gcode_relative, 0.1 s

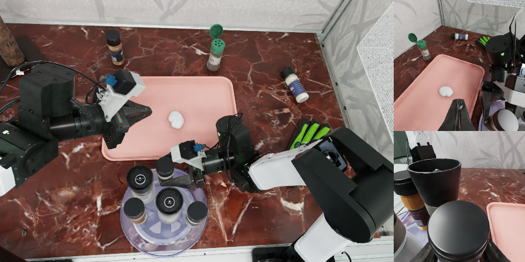R 207 2 80, -14 97 -22, 99 14 -1, 51. L 291 38 217, 38 -84 -39, -91 -42 1, 0. Camera 7 -1 711, 43 -11 -89, -6 -99 10

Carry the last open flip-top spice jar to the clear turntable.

T1 G91 G1 X-0.2 Y-9.0 Z3.2 A-0.5 B0.7 C-1.1 S51.2
